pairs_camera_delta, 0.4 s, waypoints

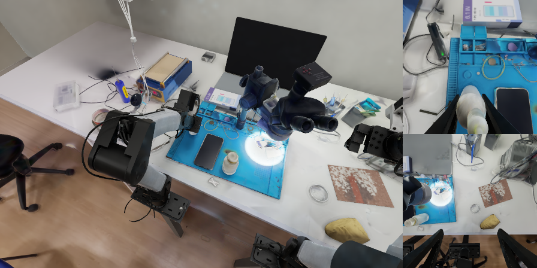R 426 44 474, 17 19 97, 90 37 -23, 95. L -36 -46 818, 19 2 98, 94 28 -19, 40. Camera 719, 1 -58 -81

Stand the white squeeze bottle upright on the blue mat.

R: position x=+0 y=+2 z=+2 | L: position x=+1 y=+1 z=+1 rotation rx=+0.1 ry=+0.1 rz=+0.1 grip=-40
